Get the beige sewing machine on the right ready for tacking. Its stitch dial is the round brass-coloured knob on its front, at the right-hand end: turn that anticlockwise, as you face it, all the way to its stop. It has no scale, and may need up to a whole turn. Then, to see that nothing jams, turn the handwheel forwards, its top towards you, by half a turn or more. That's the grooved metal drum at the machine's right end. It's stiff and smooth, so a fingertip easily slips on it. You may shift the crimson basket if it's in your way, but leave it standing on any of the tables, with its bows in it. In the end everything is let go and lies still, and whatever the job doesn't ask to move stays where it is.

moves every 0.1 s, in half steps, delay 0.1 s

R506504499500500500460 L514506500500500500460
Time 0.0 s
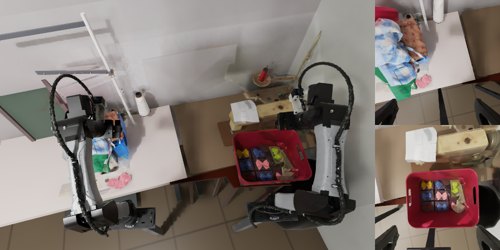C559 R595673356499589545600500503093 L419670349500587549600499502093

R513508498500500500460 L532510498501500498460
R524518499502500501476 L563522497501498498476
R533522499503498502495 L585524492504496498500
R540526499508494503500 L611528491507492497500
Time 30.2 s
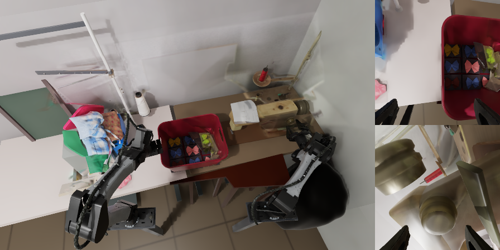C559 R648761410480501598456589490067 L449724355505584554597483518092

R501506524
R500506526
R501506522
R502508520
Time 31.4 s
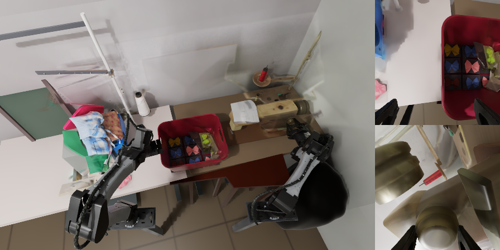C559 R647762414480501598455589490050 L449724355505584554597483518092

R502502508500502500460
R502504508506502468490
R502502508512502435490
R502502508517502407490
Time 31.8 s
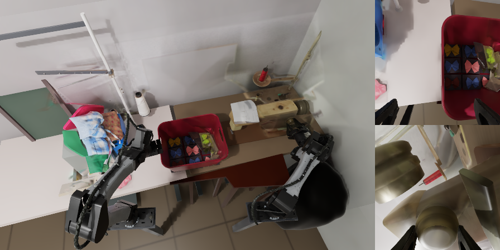C559 R647762414480502598460591491050 L449724355505584554597483518092

R502502508520502392490
R502502508522504384490
R502502508523504380490
R502500508524502378490
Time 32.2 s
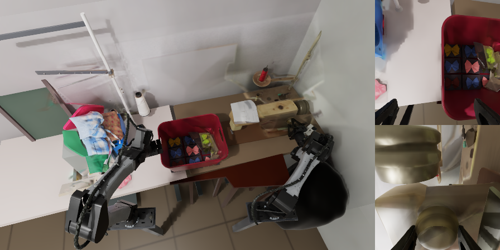C559 R647762414480502598513599501050 L449724355505584554597483518092

R502500508525502376490
R502500508525502376490
R502500508525502376490
R502498508525502376490
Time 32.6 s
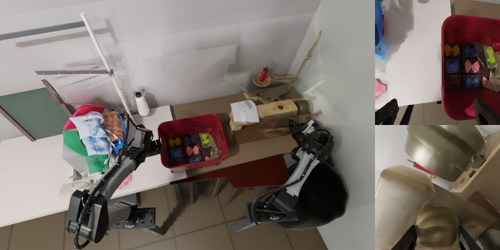C559 R648762414481502598563577511050 L449724355505584554597483518092

R502498508525502376490
R500498507526502375490
R500498507526500375490
R500496507525500376490
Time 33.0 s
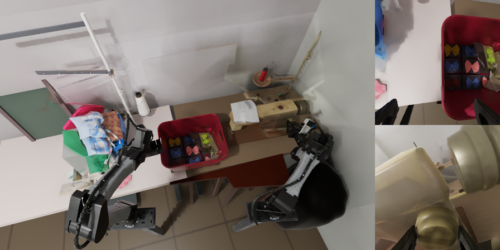C559 R648763414482502598594529517050 L449724355505584554597483518092

R499496509525500376490
R497496508525500376490
R497496508524498378490
R497496508522498377490
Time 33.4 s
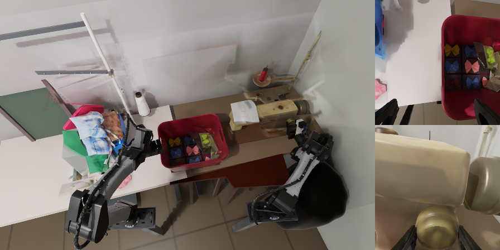C559 R648763414482502598596478517050 L449724355505584554597483518092

R496496507522498377490
R497496508522498377490
R497498508523498380490
R496498507520498381490
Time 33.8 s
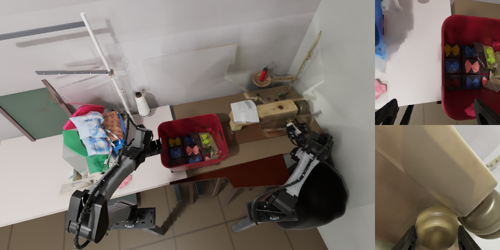C559 R648762414483501599568427512050 L449724355505584554597483518092

R496498507520496381490
R496498507520496381490
R500500500500500500490
R500500500500500500490
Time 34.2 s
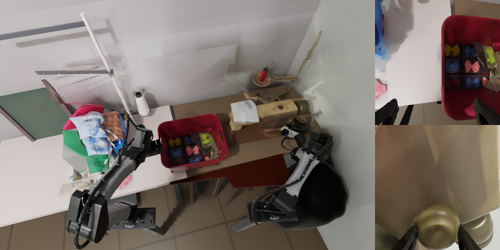C559 R649762414484501599534406507050 L449724355505584554597483518092

R498498499
hold
hold
R498498499502498489490
R498498499503498480490
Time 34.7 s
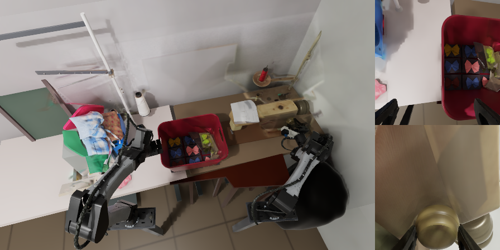C559 R649762414484501599534406507050 L449724355505584554597483518092

R498498499505500473490
R500500500500500500490
hold
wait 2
R500500500501500498516
